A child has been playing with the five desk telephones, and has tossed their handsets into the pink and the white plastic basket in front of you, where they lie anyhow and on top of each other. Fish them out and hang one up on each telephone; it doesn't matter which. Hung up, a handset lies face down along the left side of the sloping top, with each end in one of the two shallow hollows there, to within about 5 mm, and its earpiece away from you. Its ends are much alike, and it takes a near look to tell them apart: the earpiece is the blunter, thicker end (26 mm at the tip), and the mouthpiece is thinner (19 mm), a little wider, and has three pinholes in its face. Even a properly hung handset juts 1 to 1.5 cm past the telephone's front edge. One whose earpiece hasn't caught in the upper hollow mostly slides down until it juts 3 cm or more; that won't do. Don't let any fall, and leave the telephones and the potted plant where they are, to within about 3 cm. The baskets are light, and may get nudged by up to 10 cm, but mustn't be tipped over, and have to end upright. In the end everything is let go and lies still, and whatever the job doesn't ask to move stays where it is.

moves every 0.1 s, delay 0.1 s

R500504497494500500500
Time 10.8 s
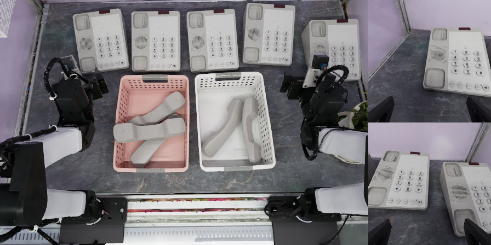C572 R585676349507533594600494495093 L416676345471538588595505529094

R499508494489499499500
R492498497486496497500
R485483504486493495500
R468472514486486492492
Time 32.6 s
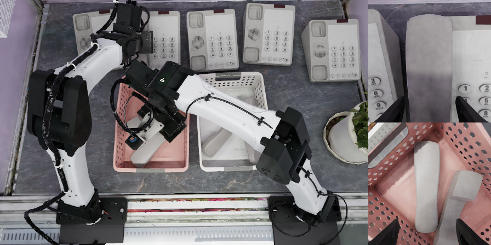C572 R478676299479596484426494567073 L458685380500579561600500499066

R488548492497501498500
R493545491497501498500
R498536491497501498500 L499494493497500501500
R500529492498501498500 L498489486495499502500
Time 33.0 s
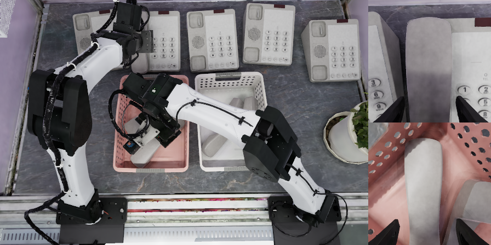C572 R475688298481597482426498568073 L458685380500579561600501499066

R500520493 L498474479496499502500
R500515493 L498457475
R500511494 L499442472502499500500
R501510495 L502434470506499498500
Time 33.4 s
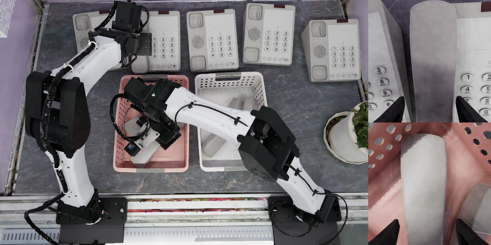C572 R475692297481597482427499568073 L456682375498583556600503499066

R502510495 L503447472505500498500
R502508495 L502467473503499499500
R501506496 L500488479
R500503498 L499500483497498500500
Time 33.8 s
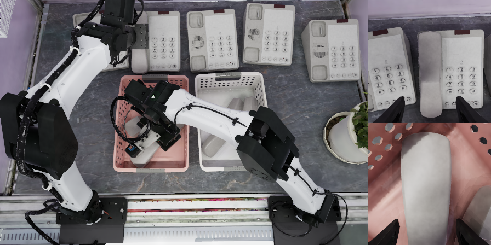C572 R475694296482597481427500568073 L458665371500578563600501498066

L499500488
L499497491
L500496492
L500495492
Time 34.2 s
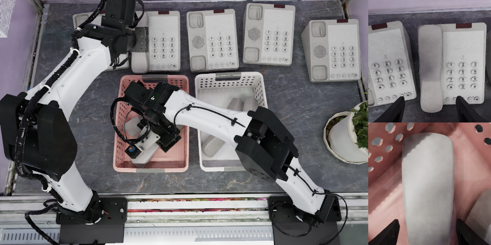C572 R475694296483597480427501568073 L457666369500580561600502498066

L500495493
L500494495
L500494498
L500498499
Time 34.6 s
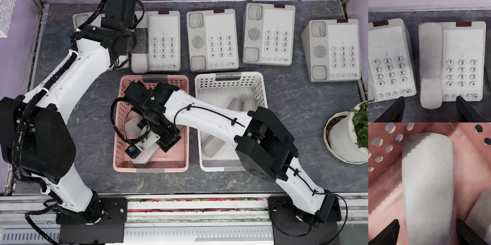C572 R475694296483597480427501568073 L457665367499580561600501500066

hold
L500502500
hold
hold
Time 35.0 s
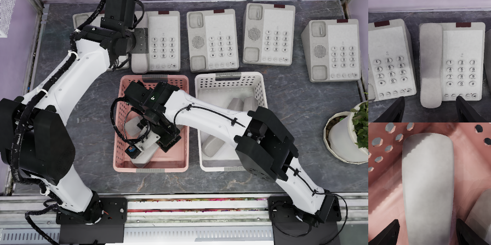C572 R475694296483597480427501568073 L457665367499579561600501500066

hold
R500499500500500500460
R500499501500500500460
R500499501500500500460
R500500500500500500460
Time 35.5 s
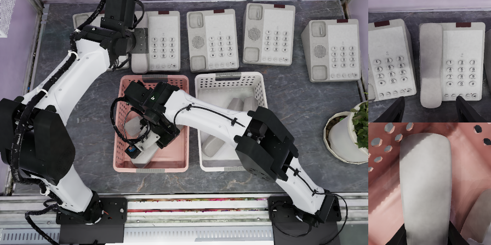C572 R475694296482596480427500568043 L457665367499579561600501500066

R500500500500500500460
R500500500500500500460
R503492498499500498490 L491499501500498500500
R506485496497500496490 L482499501500496500500
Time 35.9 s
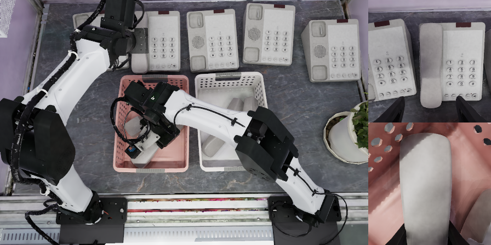C572 R475694296483596480427501568043 L457665367499579561600501500066

R507476494497500495490 L465497502500492500500
R509469493497500495490 L449495502499488500500
R508460493497500496490 L433492499499485500500
R507454493497500496490 L426489496500483500500
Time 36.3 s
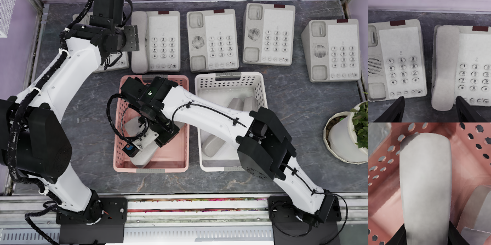C572 R475688295485597478427504568044 L447665368494580560600501508066

R500445497500502500490 L426486493501483500500
R496440501503504503490 L429486490501483500500
R498443516507518505490 L441490488500486500500
R500448530509530505490 L450493487500488500500
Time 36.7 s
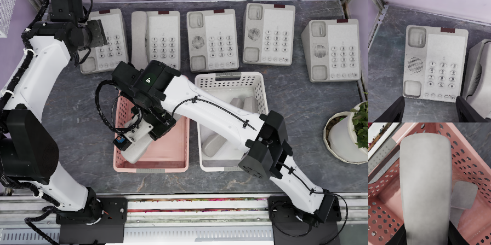C572 R472671297480596481429499570044 L423661367482579558596501527066

R509466546509542502490 L464494489500491500500
R513471557509548503490 L474494491500493500500
R518480569510551504490 L486496493500496500500
R518479574511552506490 L493497495
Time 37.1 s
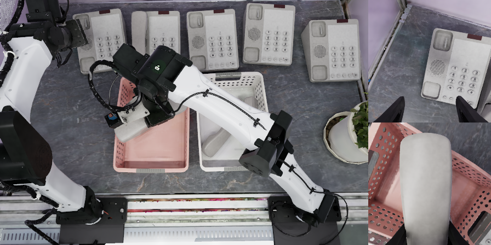C572 R474664307476597494457495590044 L411660365477579556593501536066

R517476576514550509490 L496497497
R517472577516548511490 L496497497
R519470580518545513490 L496497497
R522469582519544514490 L497497497
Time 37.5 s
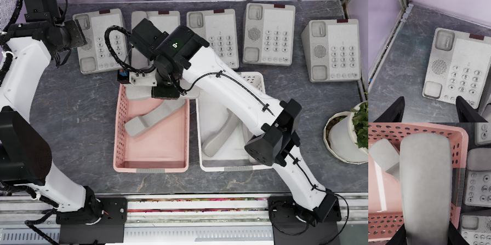C572 R481664328477596513504488599044 L411660364477579556593501537066

R527469584521543515490 L498499498
R530467584522542515490 L499501498
R535466582522542516490 L499503499
R538459582524542517490 L499503499
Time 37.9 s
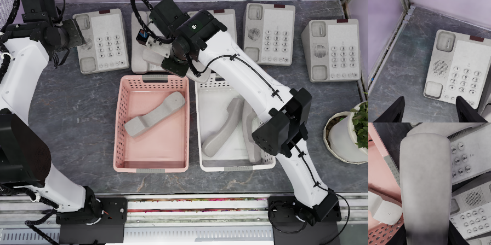C572 R490665350479592532544479588044 L410659364476579556593501538066

R542462577523545519490
R545464572522547520490
R541475555515550522490
R535481542511553525490
